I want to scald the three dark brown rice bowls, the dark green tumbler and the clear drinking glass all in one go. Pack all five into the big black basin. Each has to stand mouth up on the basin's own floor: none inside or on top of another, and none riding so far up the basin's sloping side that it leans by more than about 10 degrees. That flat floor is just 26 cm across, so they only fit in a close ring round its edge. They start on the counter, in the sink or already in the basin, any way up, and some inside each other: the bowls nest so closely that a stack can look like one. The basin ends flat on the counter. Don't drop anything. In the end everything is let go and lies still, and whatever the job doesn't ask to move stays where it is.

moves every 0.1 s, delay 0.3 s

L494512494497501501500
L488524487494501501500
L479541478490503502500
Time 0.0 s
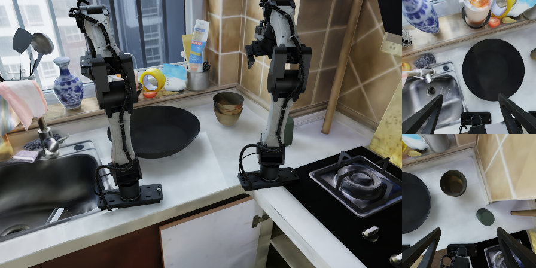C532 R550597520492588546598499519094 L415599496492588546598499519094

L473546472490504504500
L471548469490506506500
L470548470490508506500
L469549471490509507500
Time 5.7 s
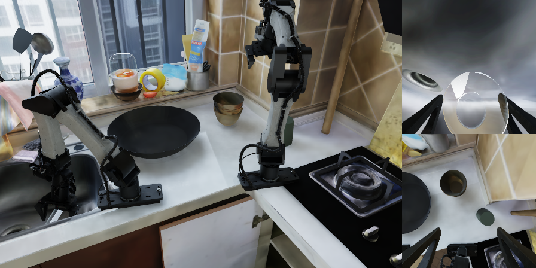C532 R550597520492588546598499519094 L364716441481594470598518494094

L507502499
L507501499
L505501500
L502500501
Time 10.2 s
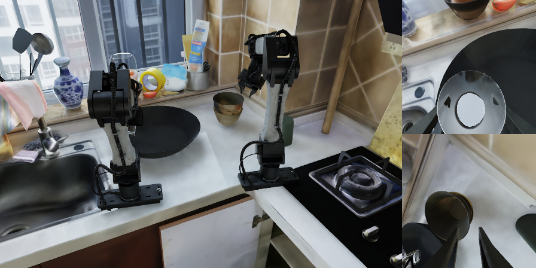C532 R542637545485592536587529461033 L423653513476568570597513520068

L504463537534491497490
L499463522526493497490
L496463514520494498490
L496464513518495498490
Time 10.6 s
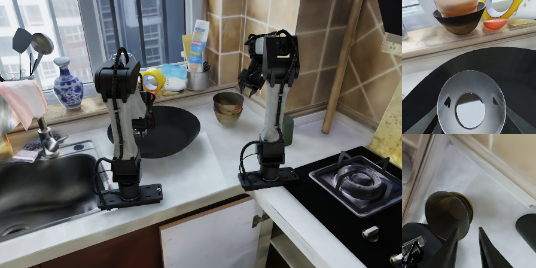C532 R542637545485592536587529461033 L430659527472549583596508528068

L497466513517496498490
L498468512516496498490
L498471511514497499490
L499476509511498499490
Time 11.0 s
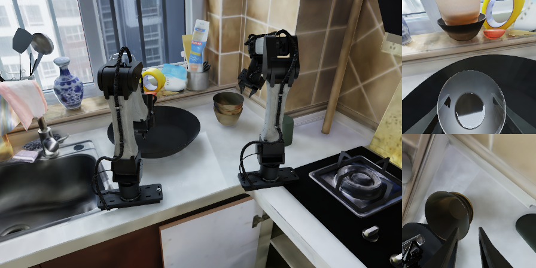C532 R542637545485592536587529461033 L430657529470543585595505531068

L500480508509499499490
L500485506507499500490
L501488505505500500490
L501492504503500500490
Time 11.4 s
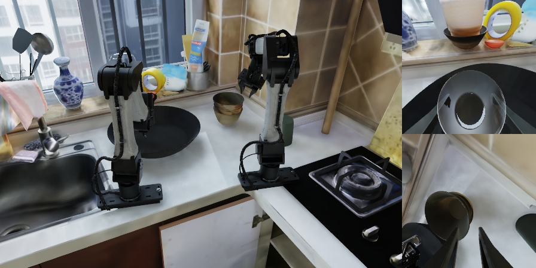C532 R542637545485592536587529461033 L429653531467537587594502534068

L501496503
L501497502
L501497502
L500497502
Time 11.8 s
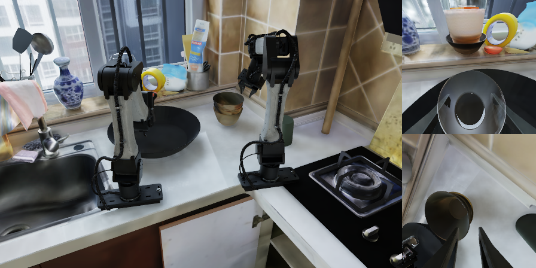C532 R542637545485592536587529461033 L429650532467533589594500535068

L500497502
L500498501
hold
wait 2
R498509500499501501500 L500509499502501498490
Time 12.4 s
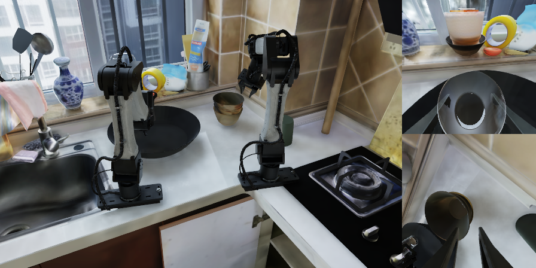C532 R542637545485592536587529461033 L429650532467532589594500535068

R496517501 L500516499504501497490
R496515501 L500517499504501497490
R496514504 L500523495
R496509507 L500521493
R496510507 L501521493
R496507506 L501521492
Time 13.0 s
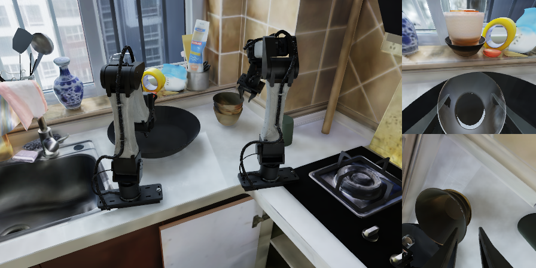C532 R541642544485593533588528461033 L429651534467529590594497535068

R497506506 L501518492
R497504506 L500515492
R497506506 L500515492
R498504505 L500517491497501498490
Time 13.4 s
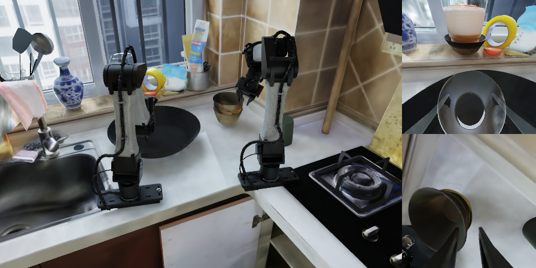C532 R540646544484593534588529461033 L429653534467527591594496535068

R498503504 L500520491497501499490
R498503504 L500519492497501499490
R499502503 L500512496
R499501503 L501505498
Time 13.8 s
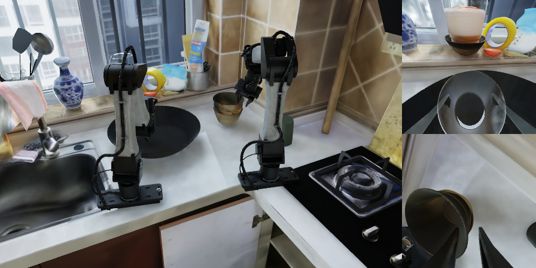C532 R539648545484593534588529462033 L429654533467526591593495535068

R500499503 L501503499
R500498503 L501504498
R500498503 L500504498
R500499503 L500504497
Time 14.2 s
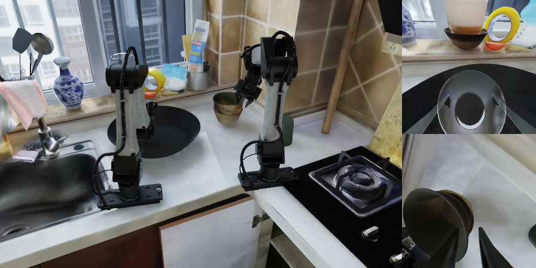C532 R538649545484593534588529462033 L429657532467528590594495535068

R500499502 L500505497
R500499502 L501505498
L500503499
L500501499
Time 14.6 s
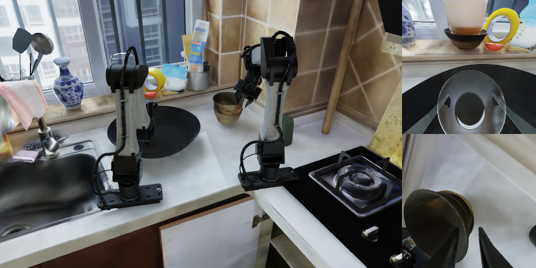C532 R538649546484592535587530461033 L429657532468527591594495535068

hold
hold
hold
hold
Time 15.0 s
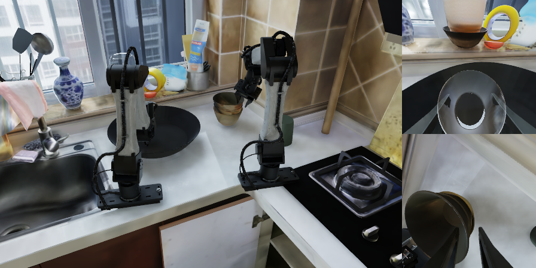C532 R538649546484592535587530461033 L430658532468528591594495534068

R500499500500500500467 L500499500500500500515
R500499500500500500467 L500499500500500500515
R500500500500500500487 L500500500499500500511
L500503499
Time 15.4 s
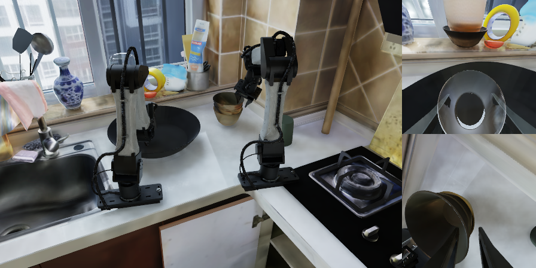C532 R538649546484592535587530461023 L430659532469528591594495534070

L504500487
L508496475
R500487500 L509488467494500498500
R500475501 L509482466491500496500
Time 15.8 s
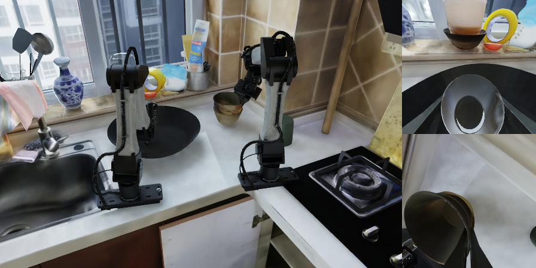C532 R538649546484592535587530461005 L430657532469527591594494534081

R501458500501499499496 L498473469484498493500
R502444501503498499496 L490475468475497491500
R494432501506494500496 L483479468467498489500
R486426498507492500496 L479479469461499487500
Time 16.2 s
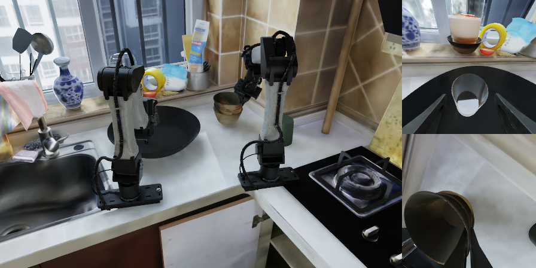C532 R538647545484593534587529460005 L432647524471525592594490532081

R466436491506488501496 L478478462457501485500
R448448486504485502496 L480471454456502483500
R436467481502485502496 L483464447457502482500
R434478482501487502496 L487462441458503480500
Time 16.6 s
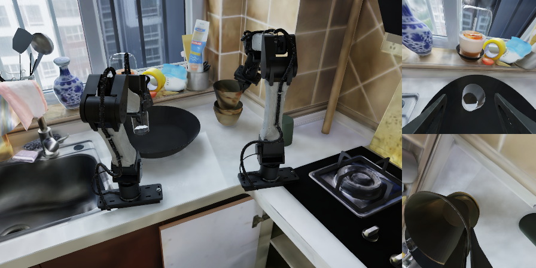C532 R537632547484592535588529463005 L426629521470537588592485537081

R436489486502490503496 L491464437458503480500
R438495491502492503496 L495473438458504479500
R439501495503493503496 L502489442460506481500
R437502499504494503496 L508499446465507482500
